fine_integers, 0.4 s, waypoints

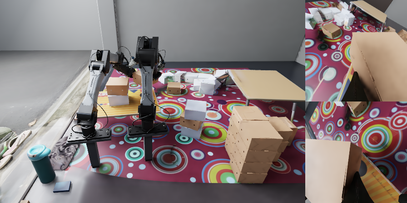R 393 -234 318, 54 -7 -84, -66 -66 -37, 0. L 502 -148 303, 7 -83 -55, -92 -26 28, 0. Camera -765 -50 822, 86 -14 -50, -16 -99 0
39253,-23391,31825,-25871,12101,-8071,0,50179,-14767,30261,18934,-12226,7345,0

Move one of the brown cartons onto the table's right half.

38943,-19486,27405,-25132,13203,-7838,0,47445,-16407,27248,16793,-13174,6525,0
